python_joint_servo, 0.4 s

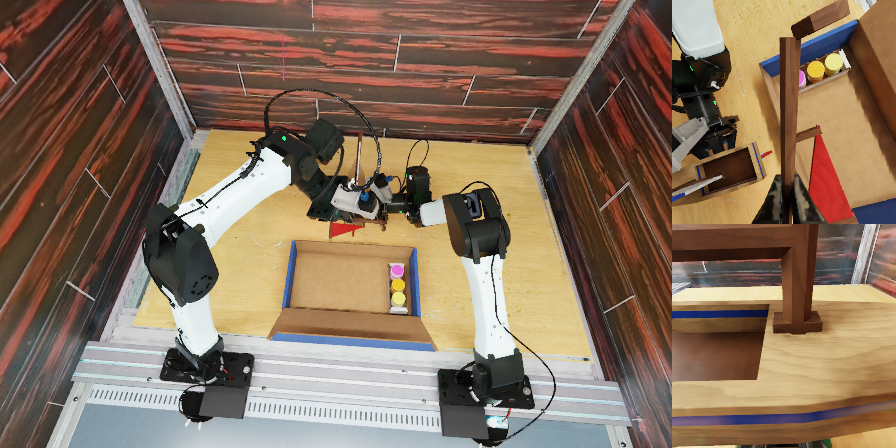R joints 16 143 85 32 -72 -25, 458 -5 49, -1 99 -15, 100 0 -2, 20. L joints -34 103 99 -65 28 74, 296 13 218, -1 -56 -83, -92 32 -21, 7. Camera -159 16 883, 55 3 -84, 7 -100 1
right.servo_j([0.277, 2.504, 1.486, 0.551, -1.258, -0.440])
right.gripper.move(0.020)
left.servo_j([-0.593, 1.805, 1.735, -1.142, 0.483, 1.289])
left.gripper.move(0.007)

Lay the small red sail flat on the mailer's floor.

right.servo_j([0.277, 2.440, 1.475, 0.502, -1.256, -0.439])
right.gripper.move(0.006)
left.servo_j([-0.765, 1.731, 1.604, -1.168, 0.230, 1.100])
left.gripper.move(0.000)
